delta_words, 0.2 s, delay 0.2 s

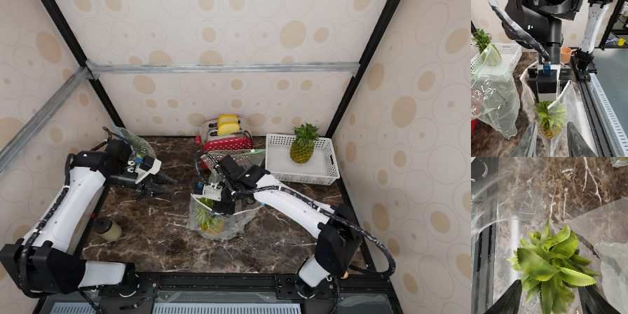R -79 682 338, -54 84 1, 5 2 100, 60. L -202 555 340, 93 37 -3, -3 1 -100, 32. Camera 878, -1 77 64, 100 1 0

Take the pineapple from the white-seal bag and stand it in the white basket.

R left 9 down 11 away 5 tipaway 0 close 1 L open 1
